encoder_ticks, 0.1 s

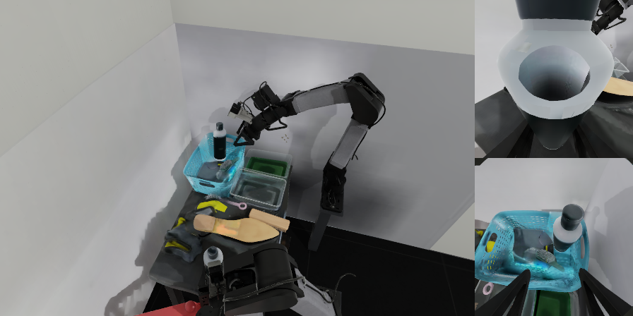R joints -16 82 52 -16 -19 -13, 388 -288 137, 71 14 -69, 11 -99 -9, 75. L joints 20 123 25 73 80 24, 320 185 43, 49 -87 -9, -87 -49 2, 52. Camera 156 517 821, 20 -70 -69, -96 -28 0
1869,2979,2636,1868,1833,1902,75,2279,3445,2337,2876,2954,2318,52

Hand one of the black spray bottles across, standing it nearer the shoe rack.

1880,3059,2685,1892,1845,1910,76,2279,3445,2337,2876,2954,2318,86
